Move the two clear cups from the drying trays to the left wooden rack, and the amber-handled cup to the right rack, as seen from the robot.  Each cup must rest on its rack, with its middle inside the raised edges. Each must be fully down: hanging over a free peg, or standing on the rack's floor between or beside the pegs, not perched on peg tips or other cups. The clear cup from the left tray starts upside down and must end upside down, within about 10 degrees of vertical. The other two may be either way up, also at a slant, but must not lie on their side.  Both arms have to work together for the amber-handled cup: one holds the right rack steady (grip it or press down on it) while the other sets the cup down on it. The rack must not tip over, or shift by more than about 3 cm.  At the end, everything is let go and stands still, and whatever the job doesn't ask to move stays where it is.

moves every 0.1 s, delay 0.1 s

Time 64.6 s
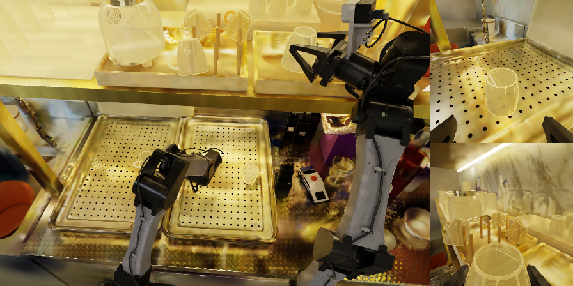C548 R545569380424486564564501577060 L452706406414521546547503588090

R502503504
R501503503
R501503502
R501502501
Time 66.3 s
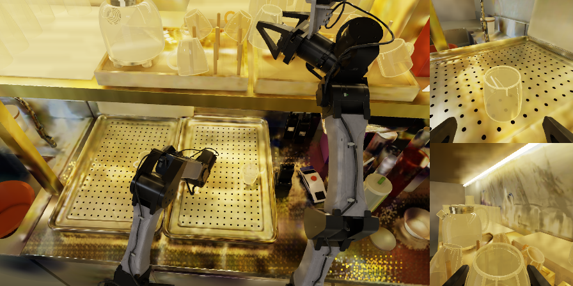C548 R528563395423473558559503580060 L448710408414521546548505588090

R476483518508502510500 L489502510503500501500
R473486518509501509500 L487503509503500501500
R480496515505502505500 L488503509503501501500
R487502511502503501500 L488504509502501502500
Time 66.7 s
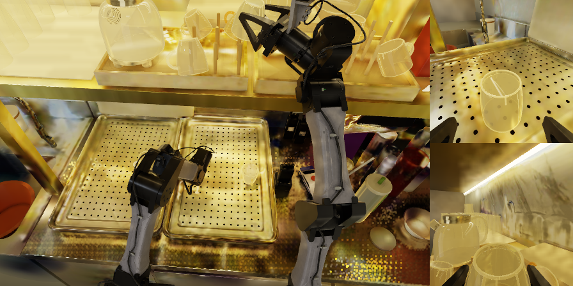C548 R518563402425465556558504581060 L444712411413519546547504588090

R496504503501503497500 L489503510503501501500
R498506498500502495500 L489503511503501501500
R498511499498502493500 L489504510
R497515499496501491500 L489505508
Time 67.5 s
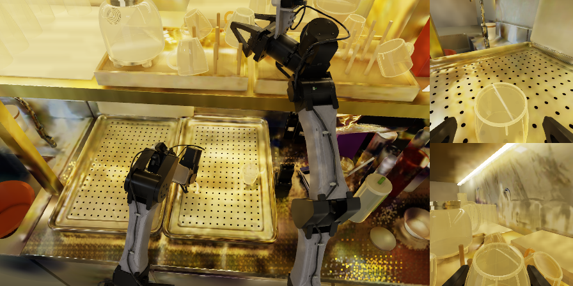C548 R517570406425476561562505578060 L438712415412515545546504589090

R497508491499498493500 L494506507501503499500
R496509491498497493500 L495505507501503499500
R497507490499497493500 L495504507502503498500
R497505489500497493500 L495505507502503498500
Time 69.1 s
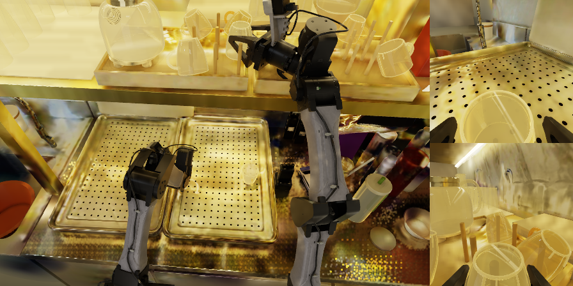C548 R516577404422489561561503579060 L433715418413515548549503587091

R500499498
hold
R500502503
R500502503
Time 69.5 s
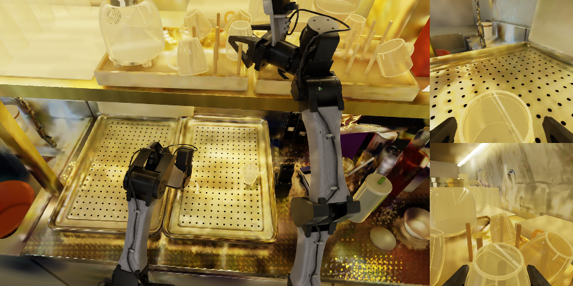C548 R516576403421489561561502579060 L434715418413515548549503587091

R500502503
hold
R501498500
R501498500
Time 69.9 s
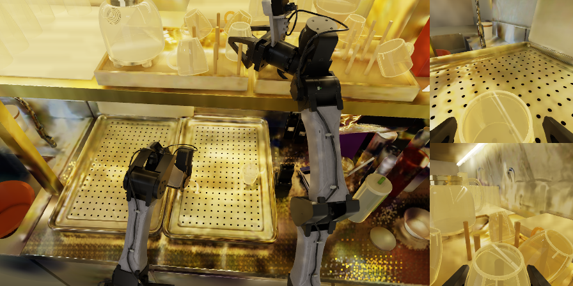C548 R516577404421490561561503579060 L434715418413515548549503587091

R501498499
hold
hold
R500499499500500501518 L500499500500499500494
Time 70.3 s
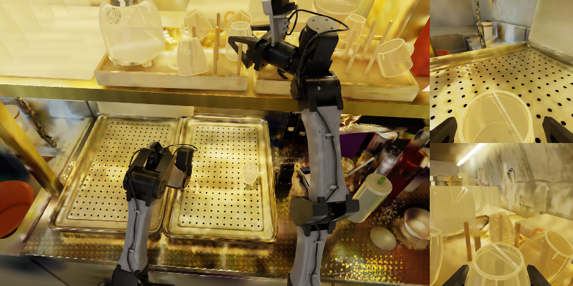C548 R516577404421490561561502579060 L434715418413515548549503587091

R500499499500499501518 L500499500500499500494
R500499499500499501513 L500499500500499501487
R500497497 L500499500500500501487
R500497497 L500498500501500501487
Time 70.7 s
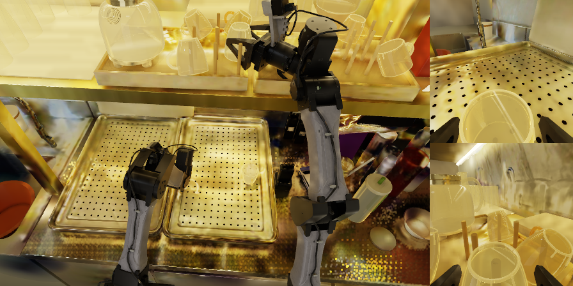C548 R516578405421490561561503579078 L433715418413516548549503587077

R500497497 L500498500501500500487
R500495495 L500498500501500500487
R500493493 L500499500501500500487
R501493493 L500499500501500500487
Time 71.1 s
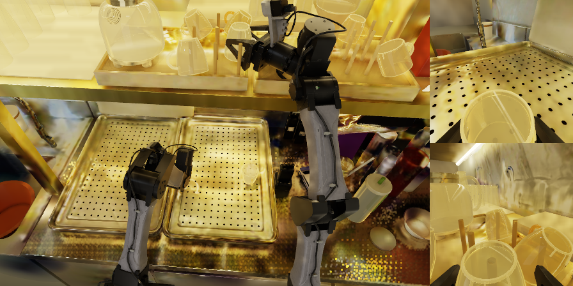C548 R516578405421490561561503579078 L433715418413515548549503587062

R501494494 L500499500501500500487
R500495495 L500499500501500500494
R500497497 L500499500500500500494
R504496492 L500489500500500500494
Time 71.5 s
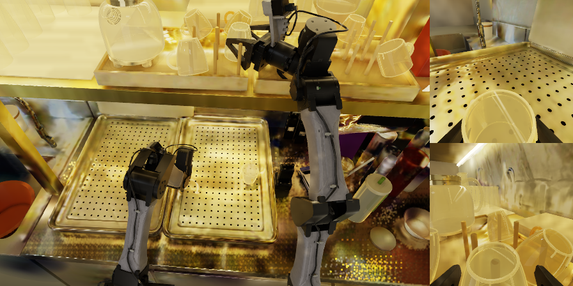C548 R516578405421490561561503579078 L434714418413515548549503587062

R509495487 L500480499500500500504
R515495482 L503463491500504500500
R520495480 L507447483500508500500
R527498478502500500500 L514440469501516500500
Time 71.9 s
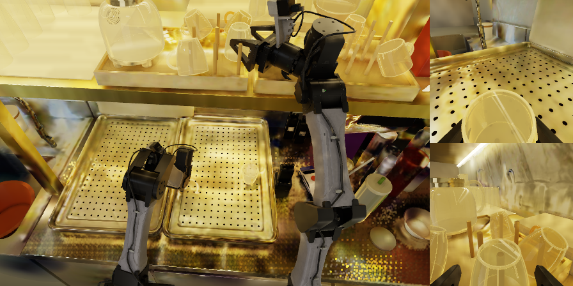C548 R519575399422489561561503579078 L433711415414515548549506587062

R533503480 L523442462503523499500
R541507473497506497500 L530451457503529498500
R545506465494511494500 L533455458503532497500
R542510453492516493500 L533454460504533496500
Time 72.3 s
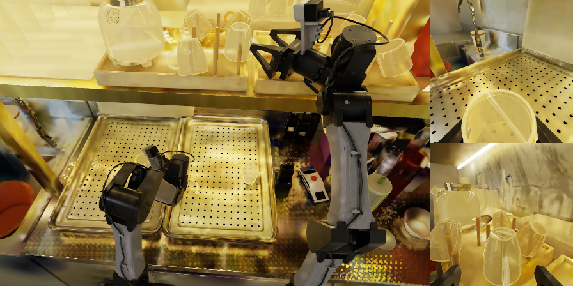C548 R532572388425488565566501576078 L437698398426517565567508574062

R538518446490519494500 L534454459505533496500
R534526445489521495500 L536455460504533497500
R535531450488523496500 L536461458501533499500
R537548465487524497500 L536463460498531501500
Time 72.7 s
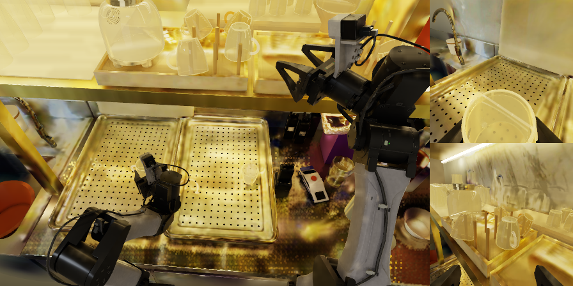C548 R541570361437491577577496563078 L446681384449512585586498551062

R537564477484524498500 L535467460495530503500
R531583497482520498500 L535468465493528506500
R524588509484516498500 L534466469492526507500
R519592517486513497500 L534456475494523506500
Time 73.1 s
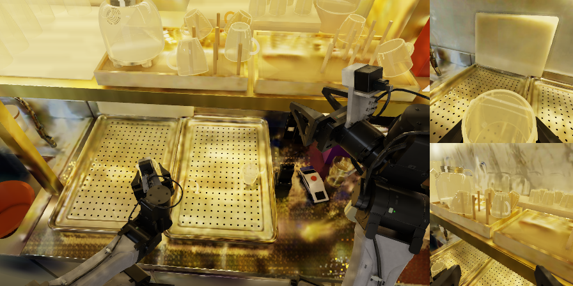C548 R546587349452500587587500548078 L455667372472510595596498528062

R520589520488512496500 L533448477497521505500
R519581519491512494500 L531445478499519504500
R516575515494511493500 L528444477500518503500
R514574513495510492500 L525441477501517502500
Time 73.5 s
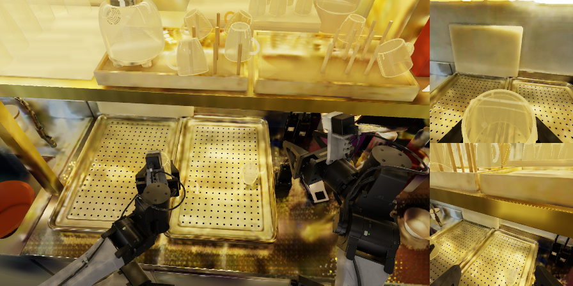C548 R549616351459512591591506540078 L466650366492510599600501508062

R514575512495510492500 L523439477501516502500
R513575513495510493500 L520438478502514501500
R512575514495510493500 L521440480502513502500
R509574518496510493500 L520441483502511503500
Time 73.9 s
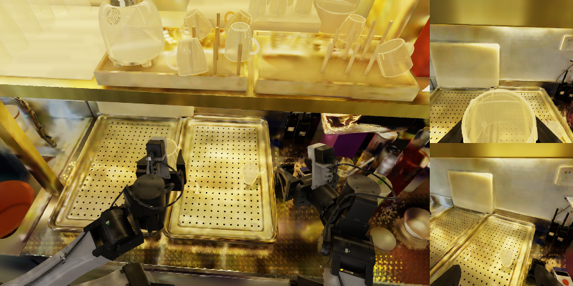C548 R550641352465520592594506535078 L475629360508506600600499492062

R508572521496510493500 L518440484502509502500
R506570527498510494500 L515437487503507501500
R505568530499510495500 L512436489503506500500
R502564535502510496500 L510435492503504500500
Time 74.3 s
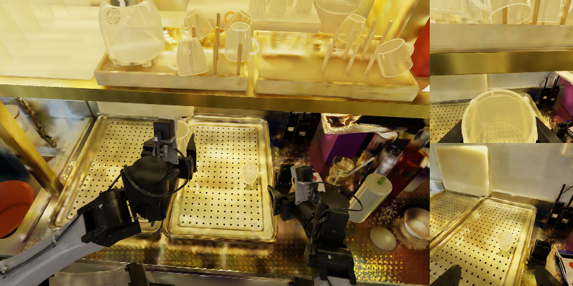C548 R548666356468527591595504532078 L483609357516503599599500484062

R500559539503510497500 L510435494503503500500
R498555544505510498505 L510436495503503501500
R496551546507510499505 L510438495503503502500
R495543546510509499505 L509442495502503502500
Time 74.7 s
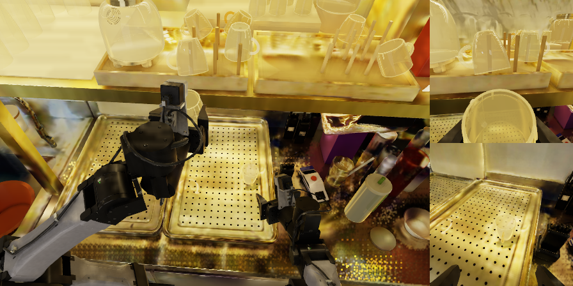C548 R544692366471535589595504529082 L491588359517499599599500483062

R494533545514508500500 L506444494502503502500
R497514540517508500500 L502455494502503502500
R497500534520507501500 L501467494501503503500
R500487523518506501500 L499486493500503505500
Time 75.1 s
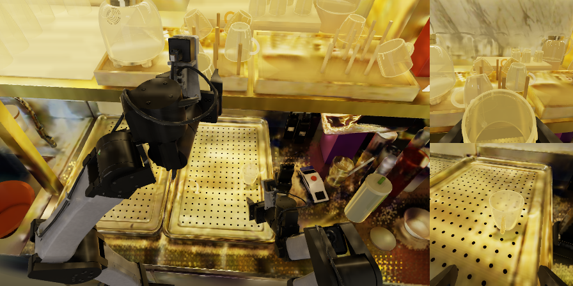C548 R540710376474537589596503527085 L495570359517495598599498483062

R503481516515505501500 L497495493499503505500
R505479511511505501500 L496502493499504505500
R505490507506504500500 L494499493499504502500
R505499504502504499500 L494498493500504501500
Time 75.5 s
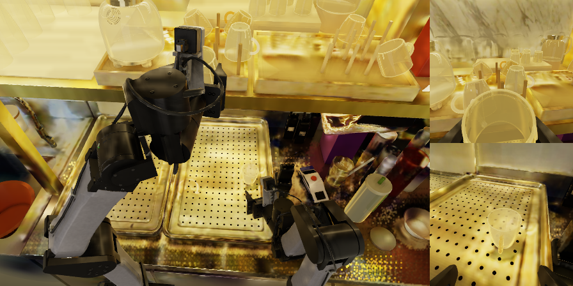C548 R540705380475525593597502526085 L496570359517497599599502483062

R505502503501503499500 L494497493500504500500
R504504503500503499500 L496497494500503499500
R502505502 L495496494501503499500
R501503501 L495495495501503498500
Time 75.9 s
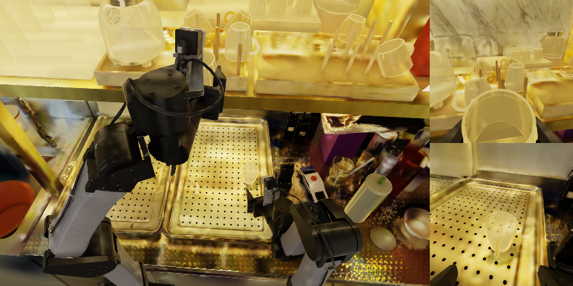C548 R541705380478524595597501523085 L495570358518498598598504482062

R500502500 L496496497
R500502499 L498498499
R499502499
R499502499 L503501501
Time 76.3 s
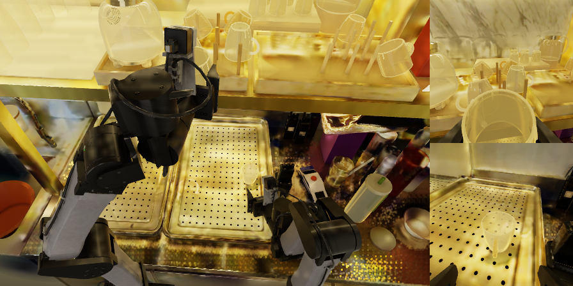C548 R541705381478524595598501522085 L493569357520496598598502480062

R499502499 L503502502
L502502502
L502502502
L502501502
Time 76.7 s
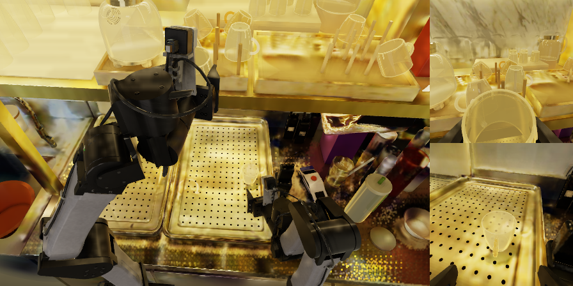C548 R541706381478524595598501522085 L494569357520497598598502480062

L502501501
hold
hold
hold
hold
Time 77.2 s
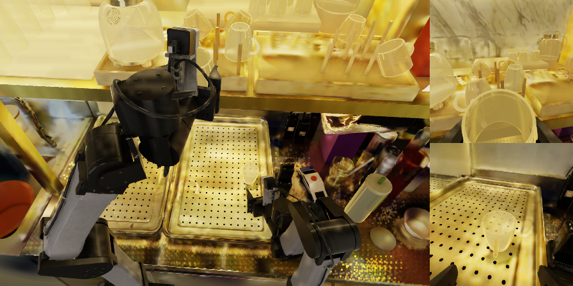C548 R541706381478524595597501522085 L494570357520497598598503480062

hold
R500502502 L509495508502500499500
R499503505 L517490515505501498500
R498504510 L528485523508503497500
R497502514502500500500 L536481527510505497500
R497499513503500500500 L531483521509505497500
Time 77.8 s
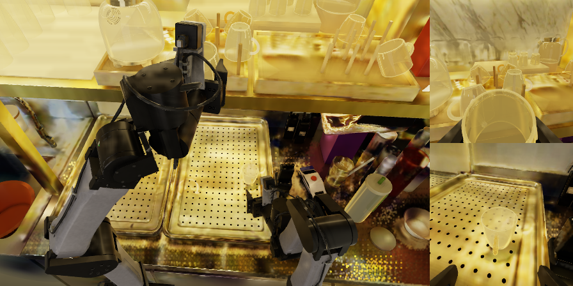C548 R541708382478526594597501522085 L499568363520493598598503480062

R497499513503500501500 L532480520510506497500
R497498514504500501500 L529475520511506495500
R497497513504500501500 L519474516510505494500
R497498514503500501500 L517476520511504494500
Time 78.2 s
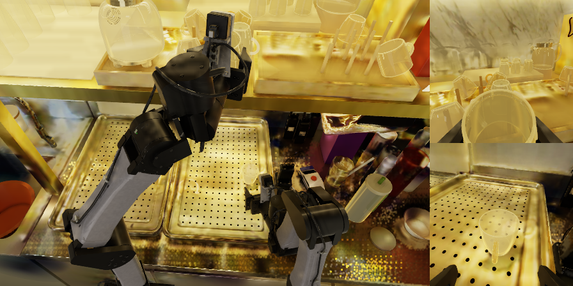C548 R540710386478525594597501522085 L509566371523487596597504477062

R497498515504500501500 L515477523511504494500
R497499517504500501500 L512478528511504493500
R496502517 L513481530511504494500
R496500516 L512492524506504496500
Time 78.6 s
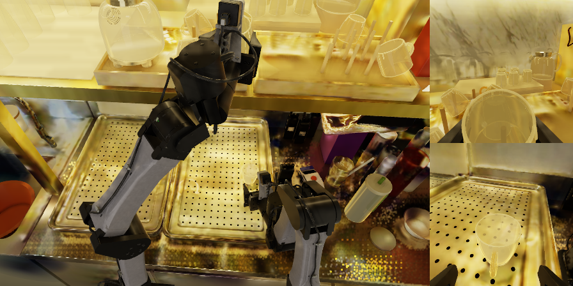C548 R539711390478523595597501522085 L513564381524481595597504476062

R496499516503500501500 L509498517502504497500
R497500515 L504501508499503497500
R497502514 L500504503497503497500
R497502514 L499509502494502498500
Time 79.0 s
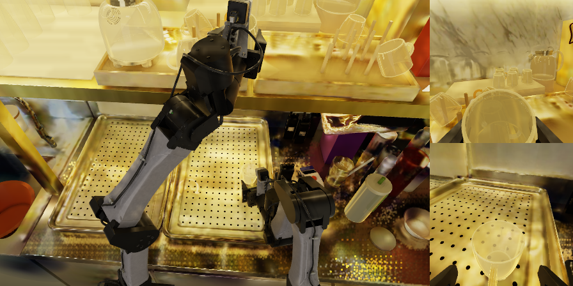C548 R538712395478521595597500523085 L516566386525481595597505475062

R497502514502500501500 L499514504492502499500
R497503513 L499517504491501500500
R498503512 L499517505491501500500
R498500509 L501515505493501500500
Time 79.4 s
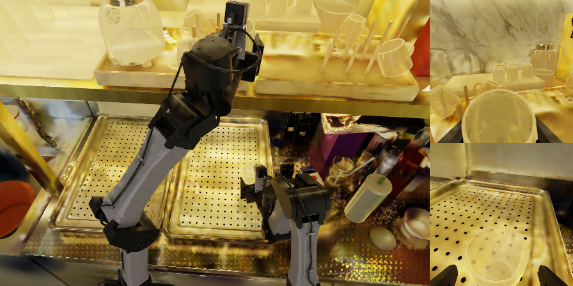C548 R537713399477519596597500523085 L515570387526488596597504474062

R498500509 L502514505493501500500
R498503508 L501513505494501499500
R498505508 L501513505494501499500
R499505508 L501513505494501499500
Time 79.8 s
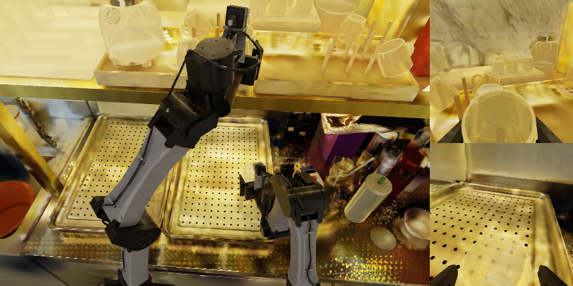C548 R536712401477517596597500523085 L515573388526493596596504474062

R499505507 L501513505494500500500
R499506507499500500500 L501514505494500500500
R500508505 L501510504495500499500
R500508503 L500506503496500499500
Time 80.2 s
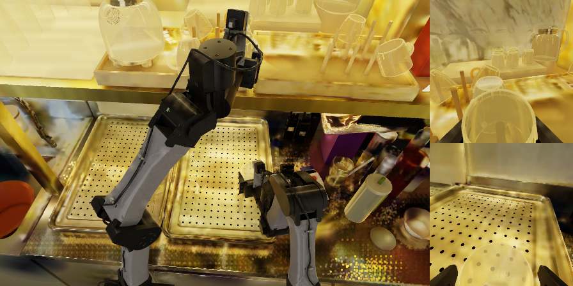C548 R536712403477516596597500523085 L516577388527497596596504474062

R500505501 L500503503497500498500
R500502502 L500502502
R500503502 L499502502
R500503502 L499501502
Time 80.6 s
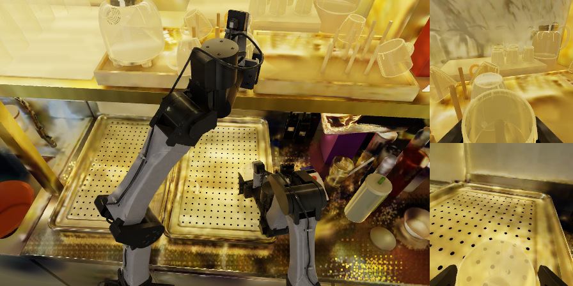C548 R536713403477517596597500523085 L516578389527499596596504473062

R500503501 L499500502
R500503500
R500503500
R500503500
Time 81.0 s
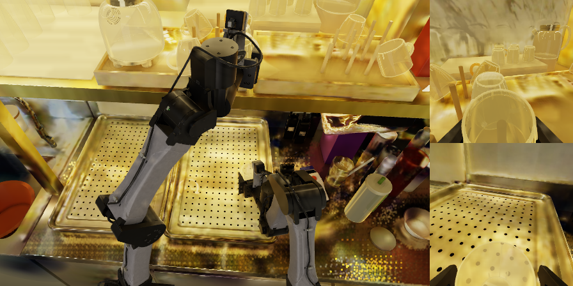C548 R536713404477517596597500523085 L516578389526500596596502474062

R500503500
R501503499
R500503499
R500502499
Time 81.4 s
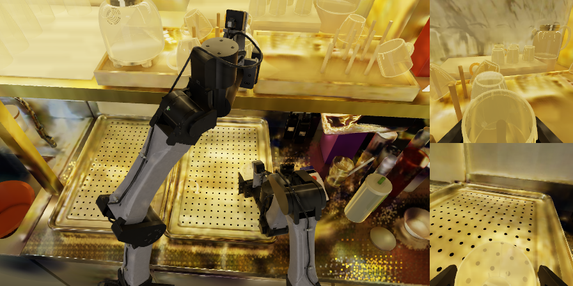C548 R536713404477517596597500523085 L516578389527500596596502473062

hold
hold
hold
hold
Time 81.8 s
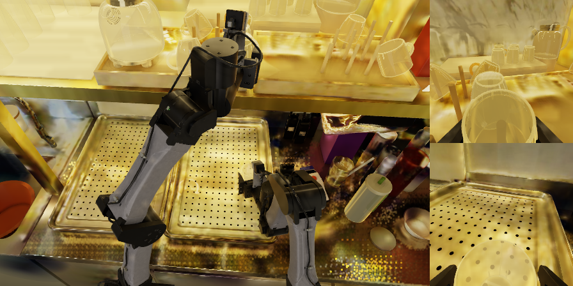C548 R536713404477518596597500523085 L516578389527500596596502474062

hold
R500500500500500500494 L500500500501500500517
R500500500500500500494 L500500500501500500517
R500500500500500500487 L500500500501500501513
R500500500500500500487 L497496497
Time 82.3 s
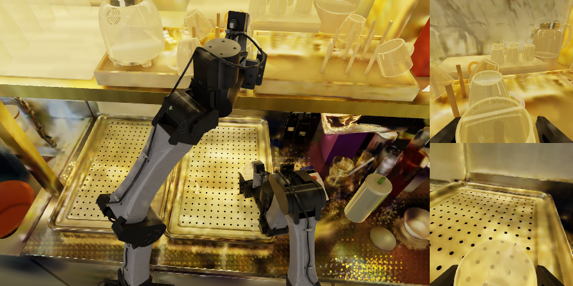C548 R536713404477518596597500523075 L517580390526501596596502474077

R500500500500500500487 L495493496
R500500500500500500487 L495494496
R500500500500500500487 L496495496
R500500500500500500487 L497497497
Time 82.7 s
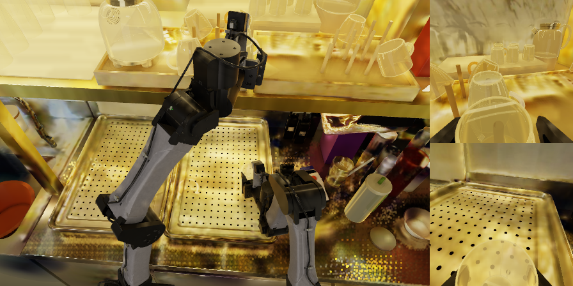C548 R536713404477518596597500523061 L516578390527500596596502473077

R500500500500500500494 L498498499
R500500500500500500494
R500488500500500500494 L497500496
R500476500500500500504 L495499492
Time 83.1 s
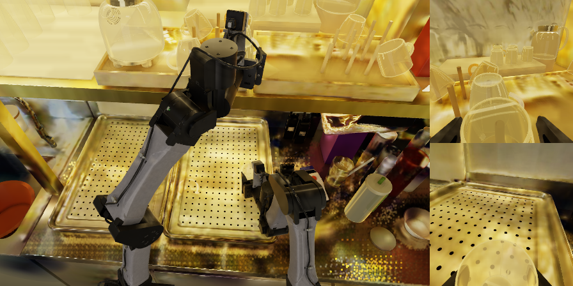C548 R536713404477518596597500523060 L516578389528499596596502472077

R504458490 L493499486
R508440481501501500500 L490497481
R515437464501502500500 L489496476
R519446452 L490496473
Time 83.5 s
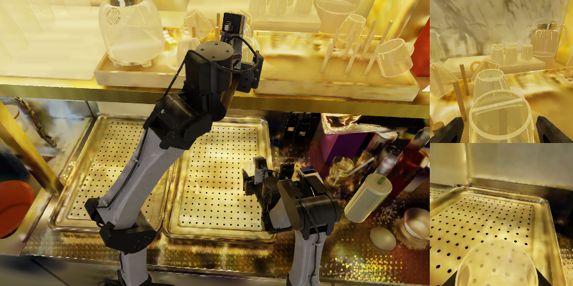C548 R536698399477517596597500523060 L513577384528499596596503472077

R525462444496502499500 L492499469
R528472442494503499500 L493502468500498499500
R527472442494502499500 L500505471500499499494
R523474441493501499500 L506507475500499500494
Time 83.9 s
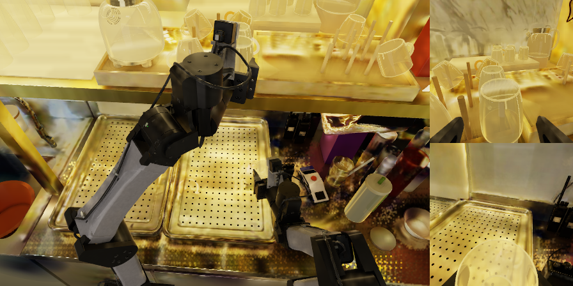C548 R545681382482514597598500519060 L511576373530498595595502470076

R521476443491499498500 L516509486499499500487
R518479445489498498500 L525512496498500501487
R515472454489497498500 L530516503497500502487
R511458459491495499500 L537520506497501502487
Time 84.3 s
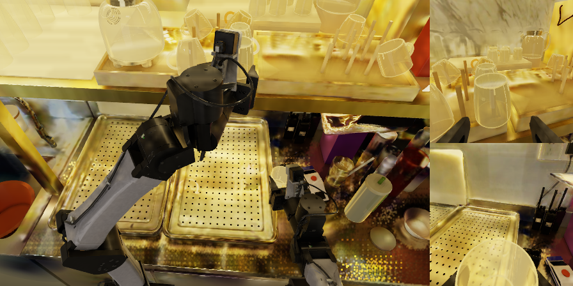C548 R554667365486515598599501514060 L513576368531496595595501469060

R507447467495494499500 L543522505497501503487
R504443472496492499500 L543521504497500502487
R499440477498491498500 L541520506498499502487
R498436480500490498500 L539519509498499501487
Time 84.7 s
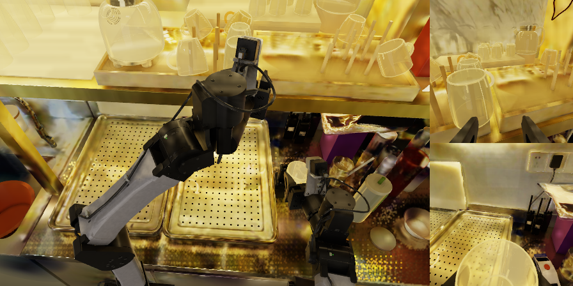C548 R560647357486517598599502513060 L524581369533499594594503467042

R496434484501490499500 L532515515498498500487
R496433486502490499500 L527511520498499499487
R493431490504489499500 L520508525498499499487
R492429493505489499500 L516508529498499499487
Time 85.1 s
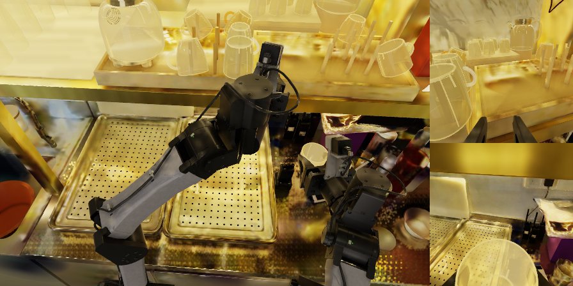C548 R562624355483515597599503517060 L531583374532499595595504468024

R491430498506489499500 L514511531497500500487
R491429502506490499500 L516516529496502501489
R491430506507490500500 L518526521494503502491
R491430508507491500500 L519533514492503503500
